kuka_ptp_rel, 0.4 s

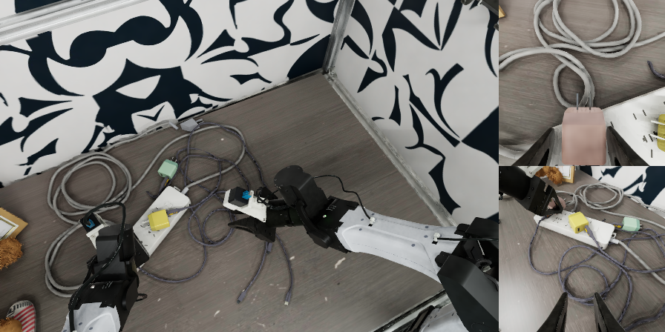R joints 19 99 51 11 -32 -21, 391 -77 100, 46 72 -52, 84 -55 -2, 29. L joints -23 111 69 -11 -22 -27, 463 186 50, 65 13 -75, 19 -98 -1, 59. Camera 164 -9 776, 43 -20 -88, -45 -89 -1

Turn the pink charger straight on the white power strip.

R: GRIP(30.1)
L: PTP_REL {A1 0.02, A2 0.02, A3 0.01, A4 0.10, A5 -0.01, A6 0.01}
L: GRIP(60.0)
